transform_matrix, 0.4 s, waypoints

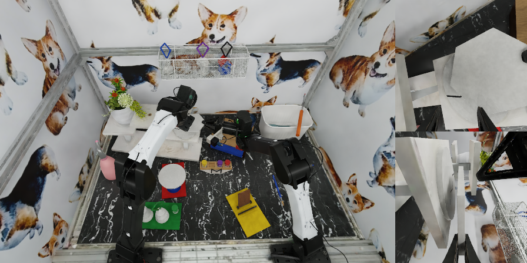R 514 26 190, 33 94 -2, 3 1 100, 7. L 485 132 234, 57 4 -82, -40 -86 -32, 44. Camera -129 67 884, 65 -1 -76, -3 -100 -1
right matrix: -0.943 0.029 0.331 0.514 0.332 0.010 0.943 0.026 0.024 1.000 -0.019 0.190; gripper: 0.007
left matrix: 0.717 -0.402 0.570 0.485 -0.515 -0.856 0.044 0.132 0.470 -0.325 -0.821 0.234; gripper: 0.044

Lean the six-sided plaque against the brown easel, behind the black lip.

right matrix: -0.902 0.208 0.378 0.480 0.408 0.128 0.904 -0.028 0.140 0.970 -0.201 0.195; gripper: 0.000
left matrix: 0.716 -0.402 0.570 0.485 -0.515 -0.856 0.043 0.132 0.471 -0.325 -0.820 0.234
